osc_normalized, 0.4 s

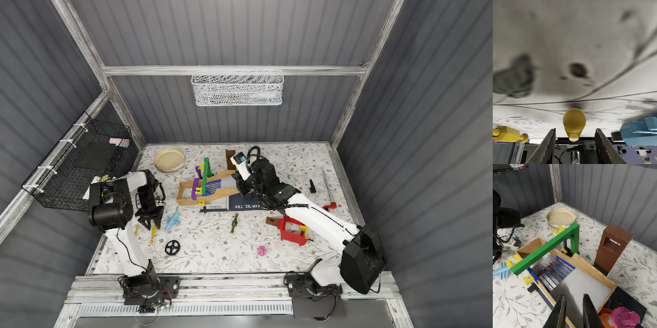R 340 -15 259, 64 64 -42, 70 -71 -1, 16. L 230 358 21, -52 -3 -85, 4 -100 2, 36. Camera -119 -55 894, 63 0 -78, -1 -100 -1

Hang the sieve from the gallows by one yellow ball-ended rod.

[0.000, 0.000, 0.000, 0.000, 0.000, 0.000, 0.67, -0.004, 0.004, -0.009, -0.008, -0.002, 0.002, 0.18]
